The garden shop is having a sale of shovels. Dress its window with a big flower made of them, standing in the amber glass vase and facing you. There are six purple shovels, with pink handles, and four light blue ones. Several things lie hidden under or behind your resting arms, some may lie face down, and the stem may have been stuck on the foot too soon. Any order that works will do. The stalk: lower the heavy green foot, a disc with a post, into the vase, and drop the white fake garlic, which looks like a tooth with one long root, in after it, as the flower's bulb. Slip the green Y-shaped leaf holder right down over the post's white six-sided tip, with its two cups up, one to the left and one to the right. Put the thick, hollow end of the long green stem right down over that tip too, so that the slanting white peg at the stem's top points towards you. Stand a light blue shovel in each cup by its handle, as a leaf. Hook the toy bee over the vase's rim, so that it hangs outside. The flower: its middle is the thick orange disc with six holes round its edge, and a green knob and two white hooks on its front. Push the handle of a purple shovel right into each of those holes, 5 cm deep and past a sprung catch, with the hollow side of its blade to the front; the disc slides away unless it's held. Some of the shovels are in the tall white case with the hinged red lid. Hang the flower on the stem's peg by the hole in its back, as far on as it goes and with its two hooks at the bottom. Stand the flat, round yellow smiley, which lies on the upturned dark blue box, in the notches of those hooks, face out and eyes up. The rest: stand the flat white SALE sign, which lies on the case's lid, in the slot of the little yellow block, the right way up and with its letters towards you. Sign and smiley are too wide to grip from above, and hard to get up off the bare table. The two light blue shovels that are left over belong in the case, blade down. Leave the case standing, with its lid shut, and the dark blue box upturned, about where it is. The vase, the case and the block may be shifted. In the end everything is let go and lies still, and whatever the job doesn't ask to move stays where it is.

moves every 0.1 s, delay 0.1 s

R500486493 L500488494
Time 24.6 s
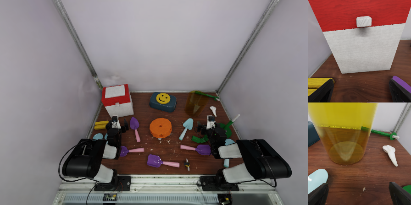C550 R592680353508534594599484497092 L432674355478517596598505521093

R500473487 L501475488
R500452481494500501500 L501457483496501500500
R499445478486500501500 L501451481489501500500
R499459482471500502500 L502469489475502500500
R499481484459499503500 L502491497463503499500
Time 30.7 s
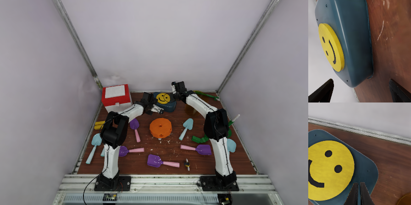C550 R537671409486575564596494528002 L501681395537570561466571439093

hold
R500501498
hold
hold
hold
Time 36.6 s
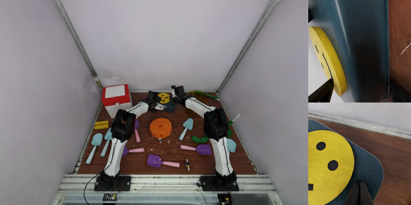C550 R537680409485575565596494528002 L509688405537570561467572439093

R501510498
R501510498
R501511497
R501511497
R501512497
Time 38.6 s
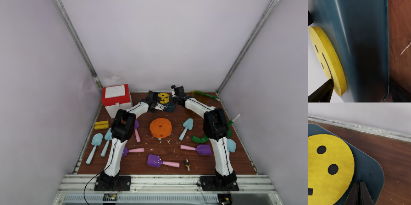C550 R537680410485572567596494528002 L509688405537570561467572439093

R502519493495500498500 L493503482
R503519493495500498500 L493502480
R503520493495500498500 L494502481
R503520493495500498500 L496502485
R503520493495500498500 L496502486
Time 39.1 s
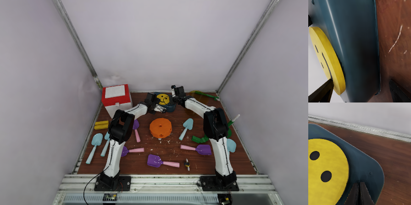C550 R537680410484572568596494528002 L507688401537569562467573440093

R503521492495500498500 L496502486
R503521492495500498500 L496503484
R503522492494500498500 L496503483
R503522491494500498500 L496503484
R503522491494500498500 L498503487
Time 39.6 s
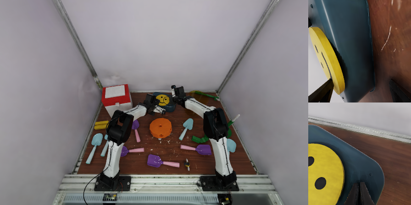C550 R537680411484571568596494528002 L506688398537569563467573440093

R503523491494500498500 L499503490
R503523491493500497500 L499502491
R503523490493500497500 L499502491
R503523490493500497500 L500500500500500500500
R503523491493500498500 L500500500
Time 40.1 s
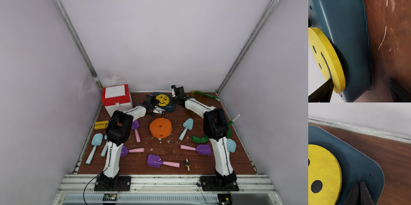C550 R537680411484571569596495528002 L505688397537569562467573440093

R503524491493500497500
R503524490493500497500
R503524490493500497500
R503524490493500497500
R503525490493500497500
R503525490493500497500
R503525490493500497500
R503525490493500497500
R503525490493500497500
R503525490493500497500
R503525490493500497500 L500491501
R503525490493500497500 L500483501
R503516490493500497500 L500475500
R503507491493500497500 L500468500
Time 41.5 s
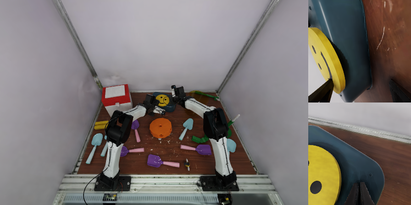C550 R537680411484571569596495528002 L505688397537570561467571438093

R503498491493500497500 L498465498
R503491492494500498500 L498464497504500498500
R503485492495500498500 L498464498506500497500
R502482493497500499500 L498467499507500497500
R501479495 L499473501506500497500
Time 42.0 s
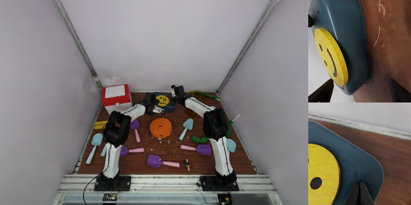C550 R537680409486575565596494528002 L504684394535573559465569436093

R500476498 L500478503506500497500
R500473499 L501479505506500497500
R499470501 L501479505506500497500
R499467503503500501500 L501478505506500497500
R498465505505500501500 L501478505506500497500
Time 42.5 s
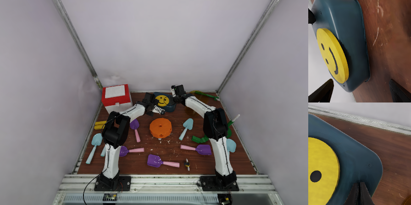C550 R538680407487579560596494529002 L503683393535573559465568436093

R497464507506500502500 L501480505506500497500
R496464509508500503500 L501484505505500498500
R496464510509500503500 L502492504503500498500
R495464511509500503500 L501498503
R495464511509500503500
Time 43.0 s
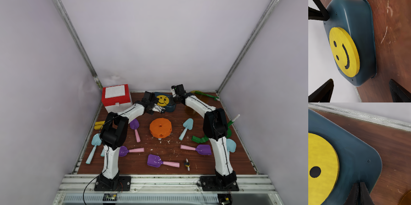C550 R539680406488581558596494529002 L504677394537569562467572439093

R495464511509500503500
R496467510509500503500 L501502500
R497474507507500502500 L501502500
R497478505506500502500 L501502500
R498479504505500502500 L501502500
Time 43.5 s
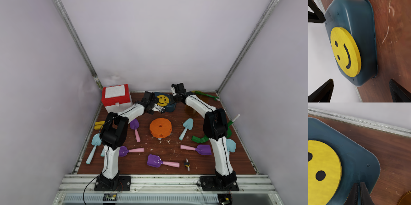C550 R538677408487579560596494529002 L504677394537569562467573440093

R498480504505500502500 L501502500
R498482502504500501500
R498487502503500501500
R499494501
hold
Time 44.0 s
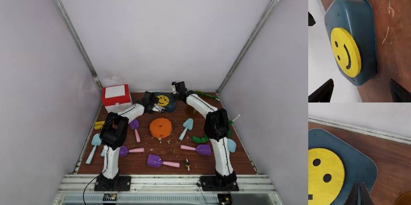C550 R537671409486576564596494528002 L504677394538569562467573440093

R501506498
R500505498
R501505498
R501505498
R501505498
R500505498
R500505498
R501505498
R501505499
R501505499
R500505498 L500502500
R500505498 L499502499
R501505498
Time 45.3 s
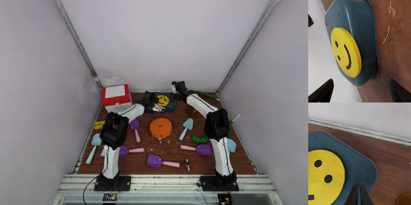C550 R537670409486575564596494528002 L504677394538569562467573440093

R501504499
R500503499
hold
hold
R498510501 L502508509
R496517501 L504514517499500501500
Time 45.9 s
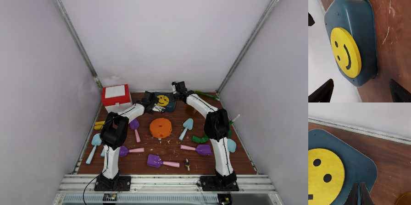C550 R538671409486576564596494528002 L504677394538569562467573440093

R496518501 L505514517
R495518504 L503514516
R494517505 L501510513
R493518506 L501507516500501501500
R493521504 L500507514
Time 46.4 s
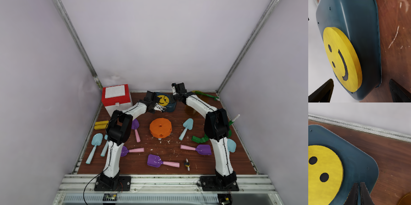C550 R538674408486576563596494528002 L507683400537570561467572439093

R493522504499501500500 L499508511
R494520504 L498507507
R495521503 L499507504
R495519504 L499507503
R495518504 L499508504
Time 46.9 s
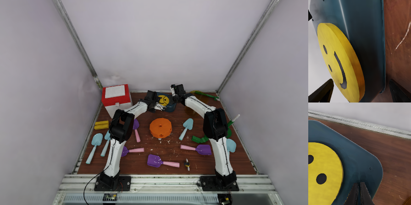C550 R537678408486576563596494528002 L507686403537570561467571438093

R495521504 L499509504
R496521502 L499506504
R496520502 L499503504
R496517502 L498503503
R496514503 L498503503
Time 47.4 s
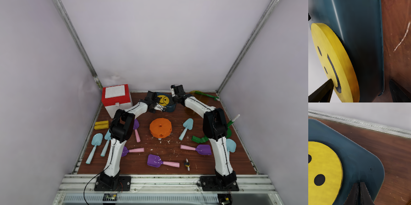C550 R537679409486576563596494528002 L507688404537571560467571438093

R496514503 L498503503
R496515502 L498503503
R497513502 L498503503
R498511500 L498502502
R500511498 L499502500
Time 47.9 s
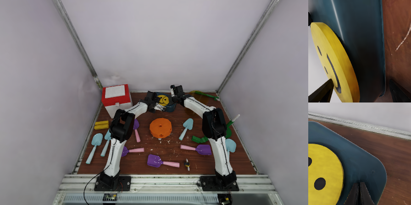C550 R536680410486575565596494527002 L507688404538570561466572439093

R501511497497500499500 L499502500
R501511496497499499500 L499502499
R501511496496499499500 L499502499
R501511496496499499500 L499502499
R502511496496499499500 L499502499
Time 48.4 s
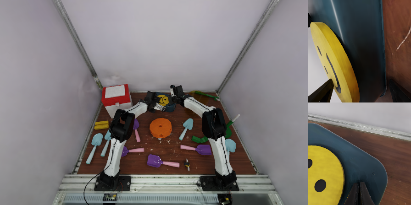C550 R535680411486574566596494527002 L507688405538570561466572439093

R502511495496500499500 L499502499
R502511495496500498500 L499502499
R502511495496500498500 L499502499
R502511495496499499500 L499502499
R502511495496499499500 L499502499
R502511495496499499500 L499502499
R502511495496500498500 L499502499
R502511495496500498500
R502510495496499498500 L499502499
R502511494496499499500
R502511494496499499500 L499502499
R502511494496499499500 L499502499
R503512494496500498500 L499502499
R502511494496500498500
R502511494496499498500
R502511494496499499500
R502514494496499499500
R502515494496499498500
R502515494496500498500
R502515494496500498500
R502516494496499499500
R502516494496499499500
R502517494496499499500
R502517494496500498500
R503518494496500498500
R503518494496499498500
R502519493496499498500
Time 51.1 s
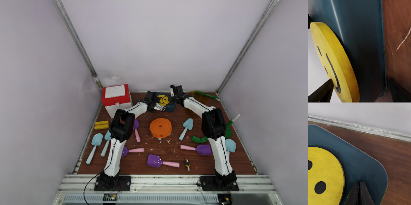C550 R535680411486573566596494527002 L507688405538570561466572439093

R502520493496499498500
R503520493495499498500
R503519492495499498500
R503519492495499498500
R503520492495500498500
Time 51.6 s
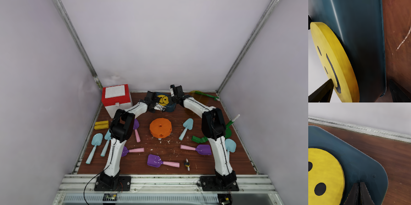C550 R535680412485573567596495527002 L507688405538570561466572439093

R503520492495500498500
R503521492494499498500
R503521491494499498500
R504522491494499498500
R503522491494499498500
R503523491494499498500
R504523491494500498500 L499502495
R504524491494500498500 L497502491
R504524491494499498500 L496500489
R504524491494499498500 L496499488
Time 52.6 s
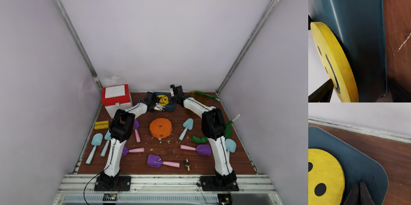C550 R535680412485572568596495527002 L507688405538568563467574441093

R504525490494499497500 L496499486497500501500
R504525490493499497500 L496499485496500501500
R504526490493499497500 L495498483496500502500
R504526489493499497500 L495498483496500502500
R504526489493499497500 L496498485496500502500
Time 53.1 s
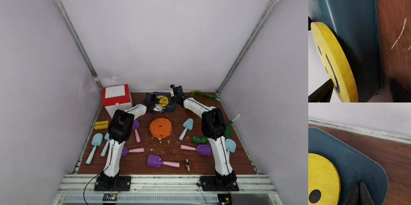C550 R535680412485571568596495527002 L506688402538567563467574441094

R504526489493499497500 L498498488497501501500
R504527489492499497500 L499498490497501501500
R504527489492499497500 L499497491497501501500
R504527489492499497500 L500500500500500500500
R504528489492499497500
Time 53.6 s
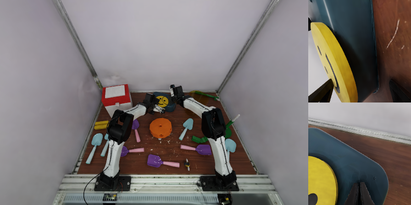C550 R535680412485571569596495527002 L505688401538567563467574441094

R504528489492499497500
R504528489492499497500
R504528489492499497500
R504528489492499497500
R504529489492499497500
R504529489492499497500
R504529489492499497500
R504529488492499497500
R505530488492499497500
R505530488492499497500
R505530488492499497500 L499500497
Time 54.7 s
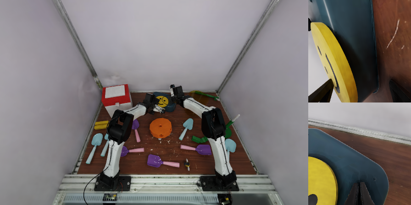C550 R535680413485571569596495527002 L505688401538567563467574441094

R505530487491499497500 L498500494
R505530487491499497500 L498499492
R505530487491499497500 L498499493
R505531487491499497500 L498499494
R505531487491499497500 L499498495
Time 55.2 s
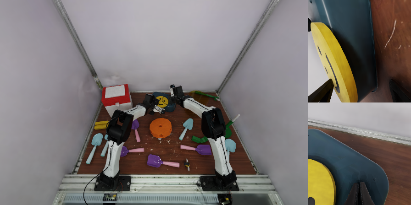C550 R535680413485570569596495527002 L505688400538566564468575442094

R505531487491499497500 L499498496
R505531487491499497500 L500500500500500500500
R505531487491499497500
R505531487491499497500
R505531487491499497500
R505531487491499497500
R505531487491499497500
R505531487491499497500
R505531487491499496500
R505531487491499497500
R505531487491499497500
R505531487491499497500
R505531487491499497500
R505531487491499497500 L500492500
R505531487491499497500 L500484500
R505522487491499497500 L500475499
R505513488491499497500 L500468499
R504504488491499497500 L499465498
R504497489492499497500 L499464499504500498500
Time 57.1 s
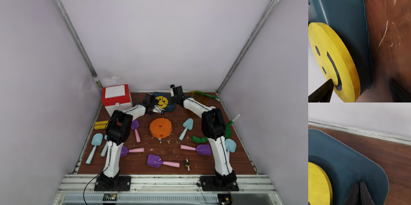C550 R535680413485571569596495527002 L504688398536571561466571438094

R504492490493499497500 L499463501506500497500
R504489491495499498500 L501462504508500496500
R503485494497499499500 L503462509510500495500
R502482496 L506462513511500495500
R501479498 L508461516512500494500
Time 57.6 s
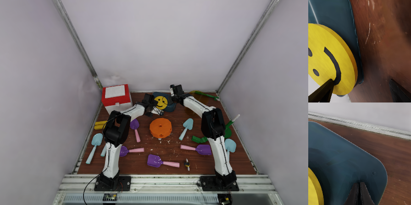C550 R535680410487576563596494527002 L501688393534576556464565433094

R500476500 L509459517513500494500
R500473502 L508459517513500494500
R499470503503500501500 L508459517513500494500
R499470505504500502500 L508461517513500494500
R498471506506500502500 L508468516511500495500
